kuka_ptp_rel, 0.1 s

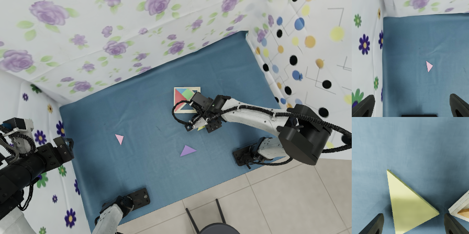R joints 35 97 51 -45 0 -61, 216 -159 20, 0 -1 -100, 99 11 0, 75. L joints 14 77 97 -85 7 12, 272 356 311, 44 -1 -90, 0 -100 2, 94. Camera 141 25 807, 18 -7 -98, -36 -93 0

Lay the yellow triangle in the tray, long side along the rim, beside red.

R: PTP_REL {A1 -0.03, A2 0.17, A3 -0.12, A4 0.30, A5 0.00, A6 -0.03}
R: GRIP(76.1)
